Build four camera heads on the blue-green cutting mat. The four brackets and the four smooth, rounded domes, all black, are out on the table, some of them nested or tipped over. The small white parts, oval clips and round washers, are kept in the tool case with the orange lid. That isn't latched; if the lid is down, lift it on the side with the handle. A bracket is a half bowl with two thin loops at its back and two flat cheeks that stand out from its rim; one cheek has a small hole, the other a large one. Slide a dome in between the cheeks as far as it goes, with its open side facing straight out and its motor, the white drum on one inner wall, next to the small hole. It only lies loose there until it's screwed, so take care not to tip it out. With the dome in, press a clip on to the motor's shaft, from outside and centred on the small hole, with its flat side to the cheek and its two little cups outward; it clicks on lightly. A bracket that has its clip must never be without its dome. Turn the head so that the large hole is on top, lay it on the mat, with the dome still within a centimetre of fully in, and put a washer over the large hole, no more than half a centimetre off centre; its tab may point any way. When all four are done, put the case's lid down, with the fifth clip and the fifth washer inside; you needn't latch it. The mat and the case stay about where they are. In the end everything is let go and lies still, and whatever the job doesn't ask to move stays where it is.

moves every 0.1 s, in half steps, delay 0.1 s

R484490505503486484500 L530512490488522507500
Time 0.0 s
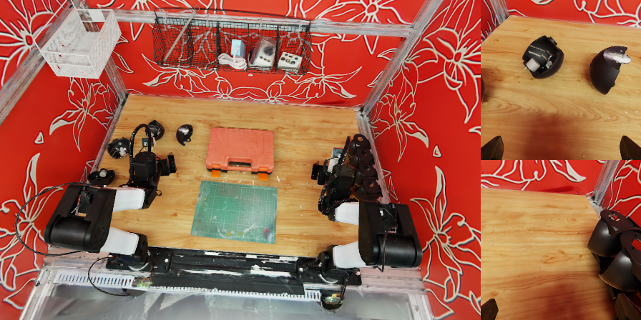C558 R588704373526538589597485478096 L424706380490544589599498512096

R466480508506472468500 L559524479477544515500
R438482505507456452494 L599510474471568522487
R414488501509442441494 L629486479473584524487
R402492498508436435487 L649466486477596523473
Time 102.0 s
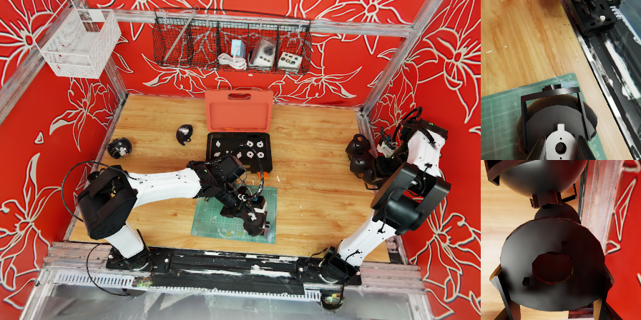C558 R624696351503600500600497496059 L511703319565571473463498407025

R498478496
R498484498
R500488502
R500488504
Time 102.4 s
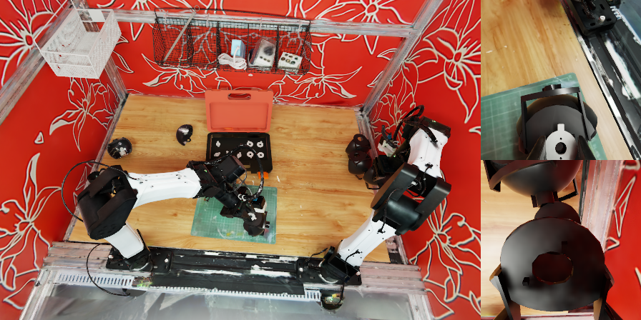C558 R623694350502600499600498496059 L511703319565571473463498407025

R502488506
R502490504
R500496502
hold
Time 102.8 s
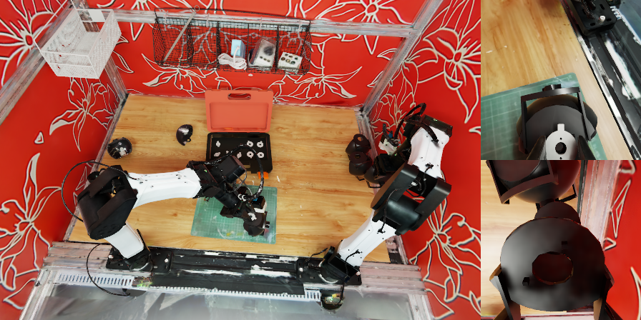C558 R623692351503600500600497497059 L511703319565571473463498407025

hold
hold
hold
R500502494 L498500498500502502500
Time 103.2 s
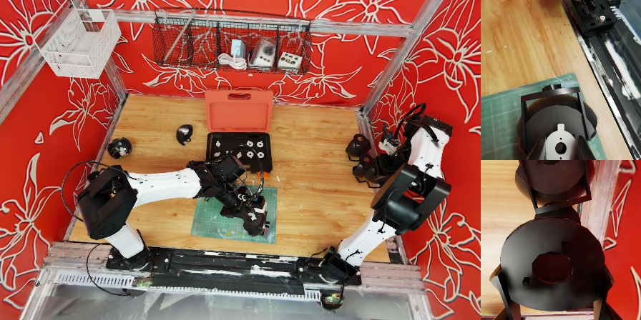C558 R623692351503600500600497497059 L511703319565571473463498407025

R499502488502498500490 L498502498
R497500474500500500490 L494498496498500504514
R492502460498500502490 L492492496496498506510
R488494461 L486472507496490508506
R484488463498502502490 L483448519498482506500
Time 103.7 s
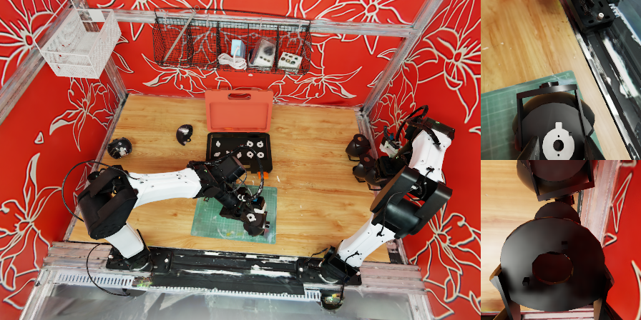C558 R623691347503600500600497497059 L510704318563572472463496407037

R483480475 L448438545502460508500
R481476479 L411438563502442508500
R483480487 L374450577503426510500
R488480493500500500490 L352476578497418516500
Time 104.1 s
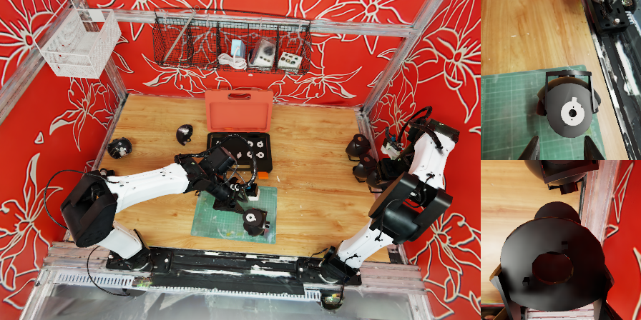C558 R621688344503600500600497497059 L503696326566573485482496402036

R494484496 L346492577495416518500
R496490496 L348496579495414518500
R496494500 L346498581495414518500
L346498581497412516500
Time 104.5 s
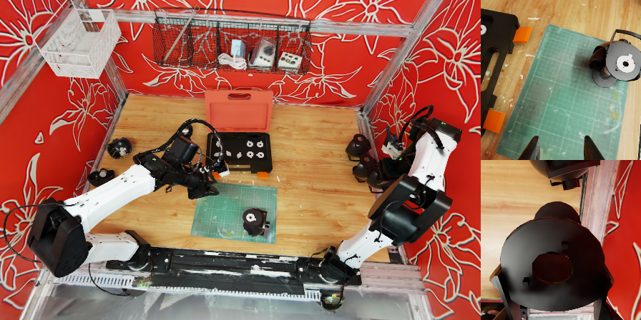C558 R620686343503600500600497497059 L479692341563577514527496404036

L346502581497412516494
L344504579497410516494
L344506581499410516492
L342506583499408514495
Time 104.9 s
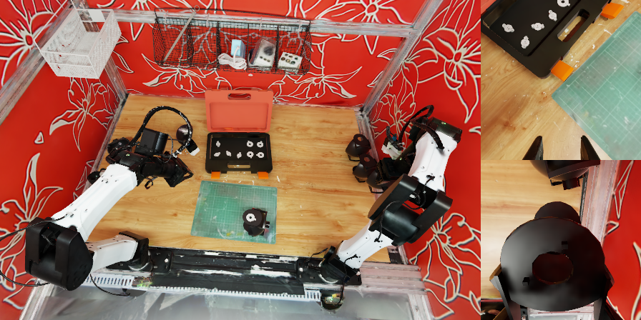C558 R620686343503600500600497497059 L455692355544581539568497427030

L343506585501408514494
L343504593503408514500
L345496597507408516500
L343490601511408517500
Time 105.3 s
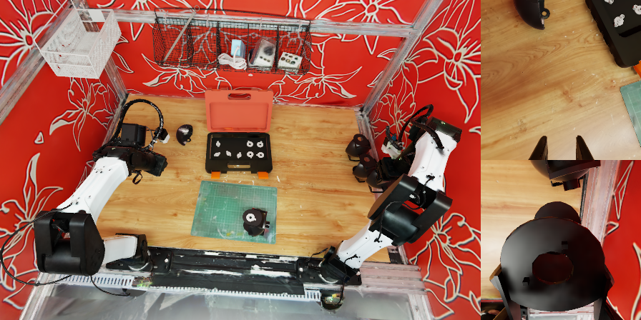C558 R620685343503600500600497497059 L431697367517586548594500466023

L349492597511412517500
L355494592511418517500
L377494585511432515500
L392492580513444513500
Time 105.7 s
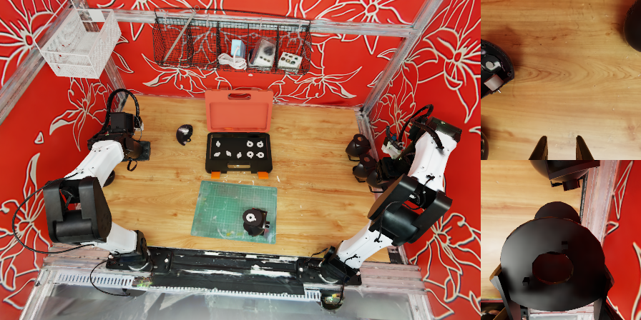C558 R620685343503600500600497497059 L409701380491587548600506507023

L423496564513460511500
L445502551511474509500
L464504534508484508500
L474502528508490508500
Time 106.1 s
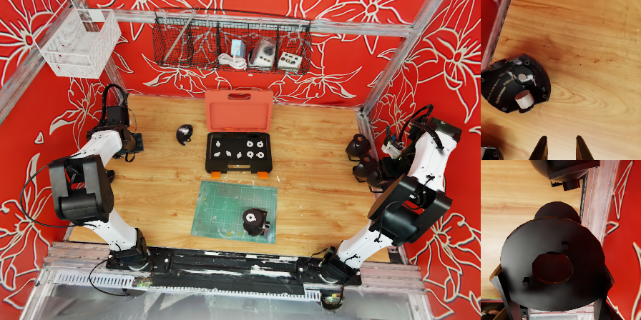C558 R620685343503600500600497497059 L399704387480587546597509524023

L479492523508492508500
L483486521508494508500
L485486515506494508500
L487484515506494508500
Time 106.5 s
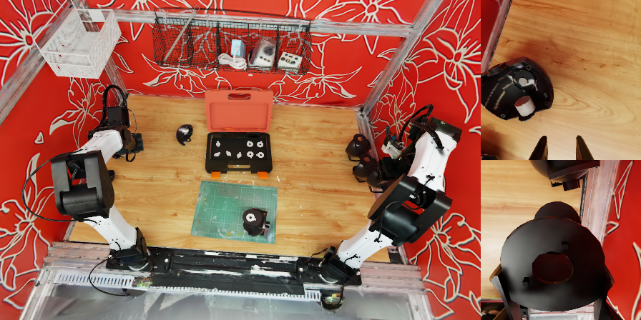C558 R620685343503600500600497497059 L398707389479587546596509526023

L487484513506494506500
L487484513506494506500
L489484513506496506500
L492488508504498504500
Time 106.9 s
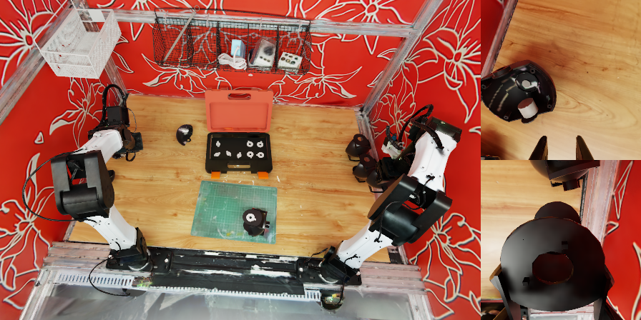C558 R620685343503600500600497497059 L397706390477586546595510528023

L496494504
hold
hold
hold
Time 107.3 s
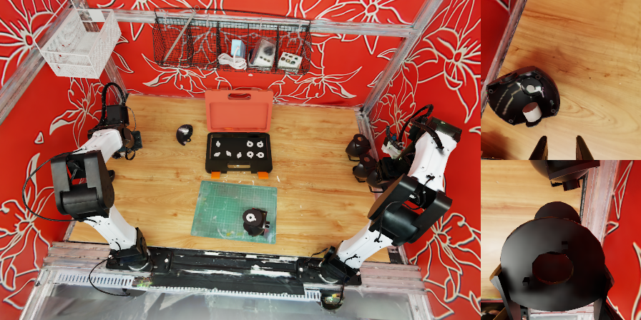C558 R620685343503600500600497497059 L396705391475585547595511529023

R475502515508484508490 L493504510504496506500
R448504531515468517490 L485508521509494512500
R407506549521446525490 L485530527507494514500
R373514557524432531490 L491550527503496512500
R355520560526424535490 L495560520498498508500
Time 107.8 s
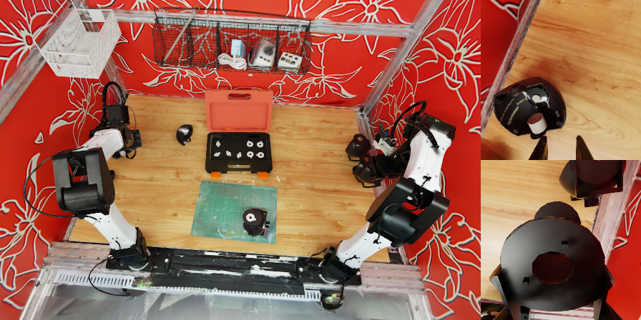C558 R612684348497600507599502512059 L393706394470582550593515532023

R349520561528420534490 L497560516
R351518560530420536490 L497550512
R351516562530420536490 L496544508
R349514561530420536490 L496538504
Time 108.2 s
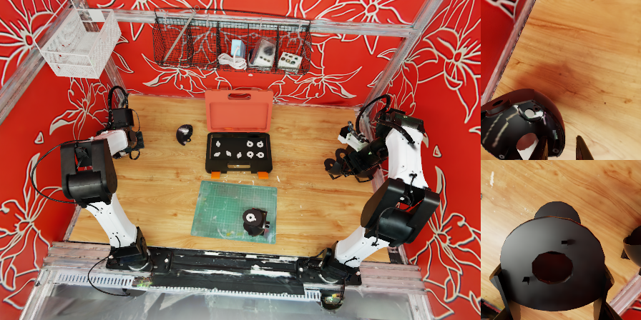C558 R588686357478596514585513551059 L392714398468581549593517533023

R349518559528418536490 L498534500496502500500
R349526557524418539490 L500528496
R351528556522418539490 L502522492
R355522560524420539490 L502514492
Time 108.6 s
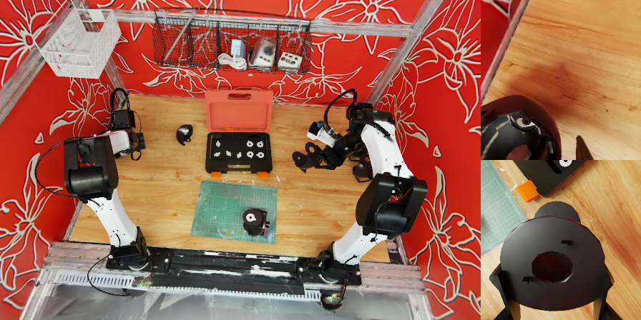C558 R565688365458590512555515582059 L391717400468581549593517533023

R357514560526422537490 L502510492
R367512554524428535490 L502512492
R376516547520434533490 L501512490
R396516540516446529490 L501512490496502500477
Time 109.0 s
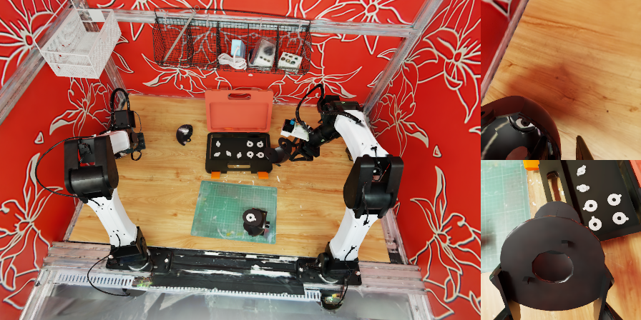C558 R543689374443582503518509598059 L391717400467581549593517533023

R412518531509454526490 L501512490496502500476
R435516520503466522490 L503512488494502498492
R449516513501474518490 L503512484492500498500
R466516502497482514490 L503500482490500499500
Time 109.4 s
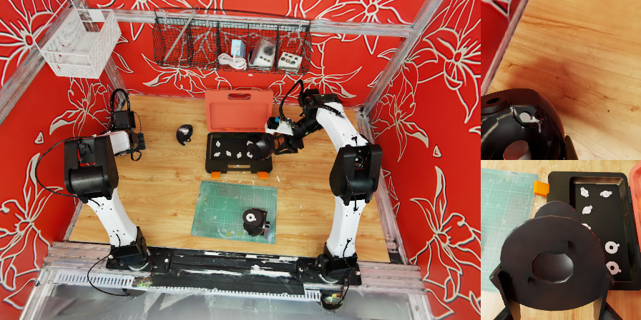C558 R530690381436577497495500600059 L391717400467581549593518533004

R478516497493488510490 L505490480490500497500
R486516495490492509490 L507466484490504497496
R490518495490494509490 L509440487492506498496
R492520492490496509490 L528418494500520498496
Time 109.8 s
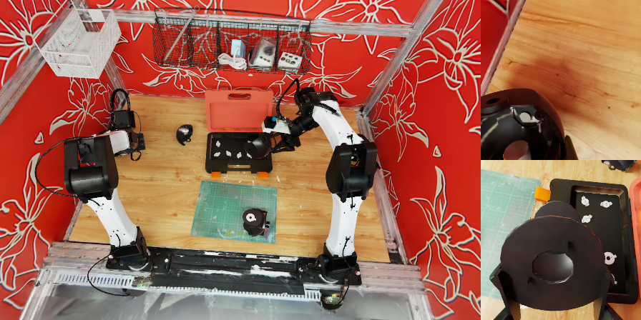C558 R527690382435575495490498599059 L392717398468583546593518532004

R492520492490496509490 L546396505510532497496
R492520492490498509490 L590390497518556497496
R494520492490498507490 L625398481520572497496
R496514494492500504490 L662416461520588497496
